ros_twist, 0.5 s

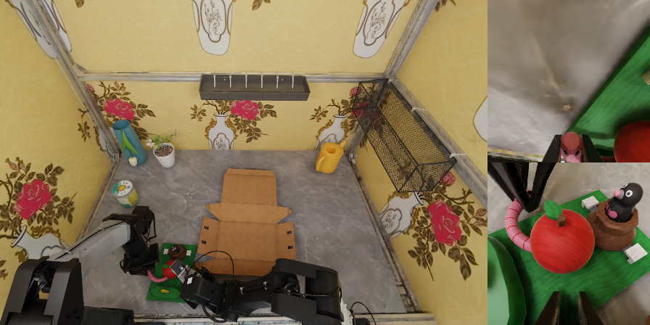R 152 159 19, 45 65 -61, 82 -57 1, 16. L 173 279 34, -20 -6 -98, 31 -95 0, 15. Camera -68 -16 845, 66 -2 -75, -2 -100 1

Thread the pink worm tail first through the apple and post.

right_twist: {linear: {x: 0.000, y: 0.001, z: 0.000}, angular: {x: 0.00, y: 0.00, z: 0.00}}
right_gripper: {position: 0.015}
left_twist: {linear: {x: -0.006, y: -0.005, z: -0.001}, angular: {x: -0.01, y: -0.01, z: 0.27}}
left_gripper: {position: 0.000}
